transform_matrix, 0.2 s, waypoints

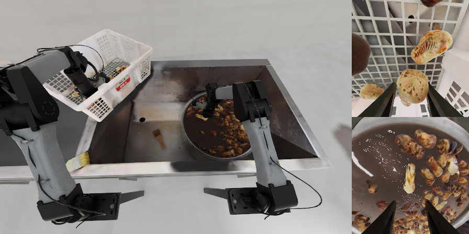R 487 -232 -200, 9 3 -99, 93 -35 8, 60. L 441 378 18, -11 -1 -99, -55 -83 7, 56. Camera 59 -2 564, 47 -3 -88, -3 -100 1
right matrix: 0.343 0.934 0.095 0.487 0.937 -0.348 0.035 -0.232 0.066 0.077 -0.995 -0.200; gripper: 0.060
left matrix: 0.825 -0.554 -0.111 0.441 -0.558 -0.830 -0.014 0.378 -0.085 0.074 -0.994 0.018; gripper: 0.056

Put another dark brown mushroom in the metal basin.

right matrix: 0.344 0.933 0.104 0.488 0.936 -0.349 0.038 -0.231 0.071 0.084 -0.994 -0.198
left matrix: 0.827 -0.551 -0.111 0.441 -0.556 -0.831 -0.014 0.378 -0.084 0.073 -0.994 0.018; gripper: 0.057
